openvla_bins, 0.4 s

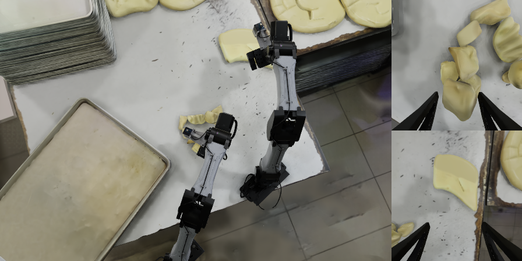R 249 -280 1382, -14 -13 98, 92 -38 8, 95. L 45 61 1420, -19 13 97, 44 -88 20, 70. Camera 1459, 0 -21 -98

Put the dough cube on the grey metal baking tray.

128 128 128 128 128 128 255 128 128 128 127 127 129 169
